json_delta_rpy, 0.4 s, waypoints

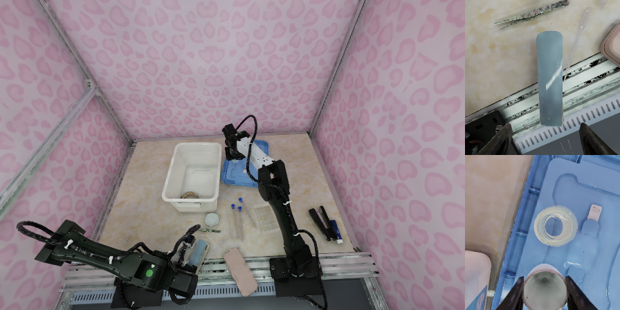R 516 -91 85, 38 4 -92, 11 -99 0, 43. L 5 114 106, 31 -14 -94, -43 -90 -1, 72. Camera -136 -77 896, 63 0 -77, -4 -100 -3

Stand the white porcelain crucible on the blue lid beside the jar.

{"right": {"position": {"x": -1.1, "y": -0.4, "z": -21.1}, "rotation": {"roll": 0.2, "pitch": 0.2, "yaw": 0.4}, "grip": 0.34}, "left": {"position": {"x": 2.6, "y": -4.4, "z": -6.2}, "rotation": {"roll": 0.4, "pitch": 0.0, "yaw": 0.1}}}
